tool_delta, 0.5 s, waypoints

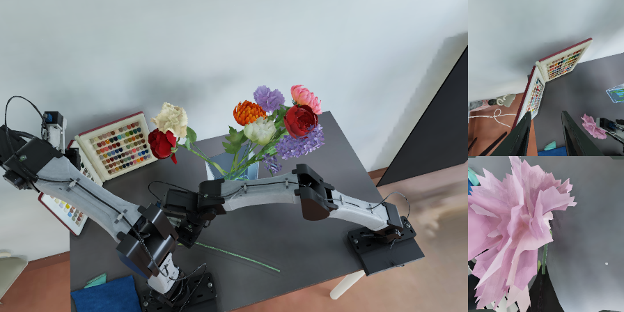R -154 954 362, -39 91 -12, 37 27 89, 0. L -399 674 456, -11 73 67, 99 9 7, 46. Camera 1001, 0 82 57, 100 0 0

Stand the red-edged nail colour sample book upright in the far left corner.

R495503521501499503501 L500500500500500500499
